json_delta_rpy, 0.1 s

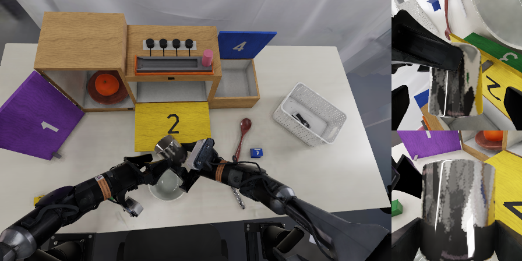R 250 -11 130, 38 78 -49, 82 -53 -22, 67. L 235 46 157, 44 -79 -43, 28 57 -77, 93. Camera 150 -6 707, 29 -10 -95, -5 -99 9

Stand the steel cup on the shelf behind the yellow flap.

{"right": {"grip": 0.26}, "left": {"position": {"x": -0.1, "y": -0.1, "z": 0.5}}}
